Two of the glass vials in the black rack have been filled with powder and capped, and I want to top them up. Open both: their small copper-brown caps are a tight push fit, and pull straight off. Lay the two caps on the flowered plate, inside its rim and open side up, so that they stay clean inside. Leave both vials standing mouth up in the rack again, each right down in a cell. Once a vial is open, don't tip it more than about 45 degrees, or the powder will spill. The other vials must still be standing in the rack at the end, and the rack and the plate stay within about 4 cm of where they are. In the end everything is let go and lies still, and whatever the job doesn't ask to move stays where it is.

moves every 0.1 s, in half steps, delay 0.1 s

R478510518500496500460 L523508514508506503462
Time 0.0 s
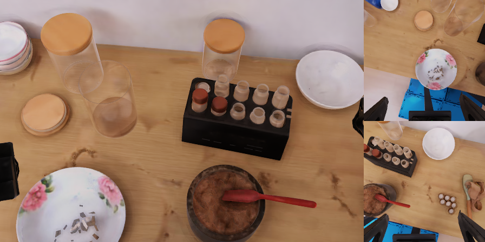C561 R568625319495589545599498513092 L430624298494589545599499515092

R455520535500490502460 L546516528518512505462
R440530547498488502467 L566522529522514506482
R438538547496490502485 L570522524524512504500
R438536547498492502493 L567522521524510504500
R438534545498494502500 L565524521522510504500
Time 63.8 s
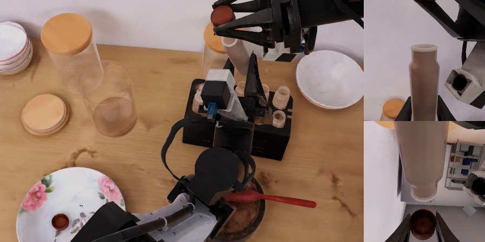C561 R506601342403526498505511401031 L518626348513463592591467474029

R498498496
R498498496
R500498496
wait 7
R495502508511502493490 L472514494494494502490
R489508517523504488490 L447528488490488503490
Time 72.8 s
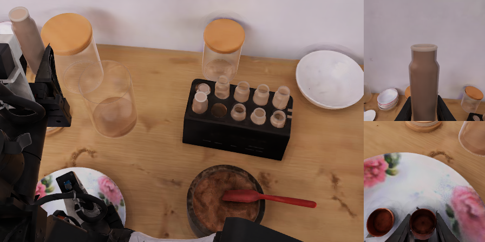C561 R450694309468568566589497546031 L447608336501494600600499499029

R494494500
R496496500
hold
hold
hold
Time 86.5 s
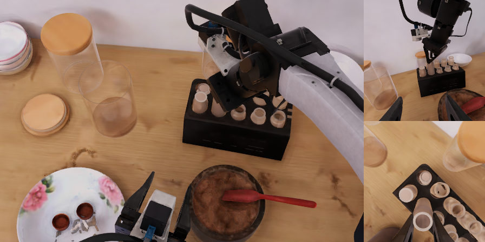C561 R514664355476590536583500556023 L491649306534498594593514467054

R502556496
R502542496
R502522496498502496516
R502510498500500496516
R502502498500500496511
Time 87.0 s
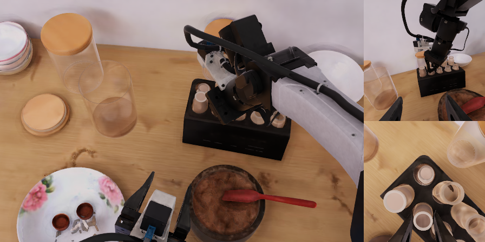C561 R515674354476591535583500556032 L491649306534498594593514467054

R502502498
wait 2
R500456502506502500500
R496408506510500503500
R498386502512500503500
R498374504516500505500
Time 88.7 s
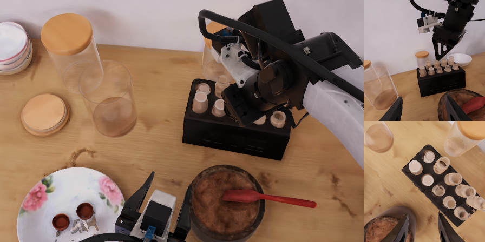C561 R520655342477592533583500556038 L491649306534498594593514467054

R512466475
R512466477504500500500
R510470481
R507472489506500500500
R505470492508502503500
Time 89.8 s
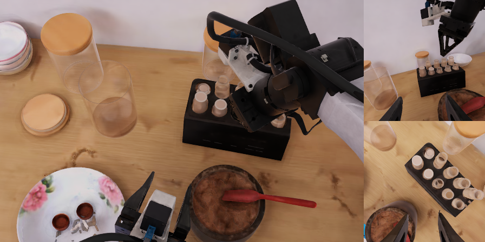C561 R522650339477590536583499556038 L491649306534498594593514467054

hold
hold
hold
hold
hold
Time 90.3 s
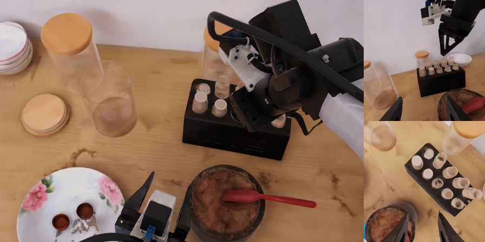C561 R522650338477590536583499556038 L491649306534498594593514467054

hold
hold
hold
hold
hold
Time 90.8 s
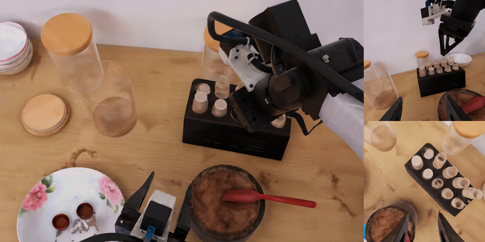C561 R522650338477590536583499556038 L491649306534498594593514467054

hold
hold
hold
hold
hold
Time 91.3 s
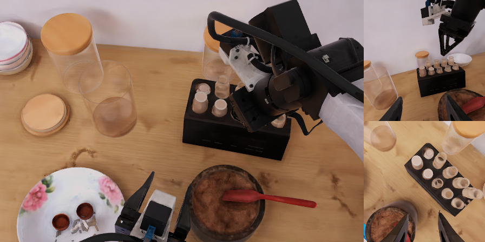C561 R522650338477590536583499556038 L491649306534498594593514467054

done
